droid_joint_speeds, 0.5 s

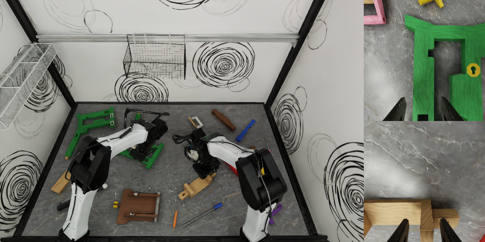R joints 26 105 68 -54 0 -11, 283 -165 43, 0 -1 -100, 59 -80 1, 40. L joints -35 126 98 -67 -26 -101, 376 140 54, 19 39 -90, 91 -40 2, 47. Camera -125 -53 897, 64 -1 -77, -1 -100 1

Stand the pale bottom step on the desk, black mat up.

[0.00, -0.01, 0.01, -0.01, -0.01, -0.02, 1.00, 0.01, -0.02, -0.02, 0.01, 0.01, 0.03, 0.49]
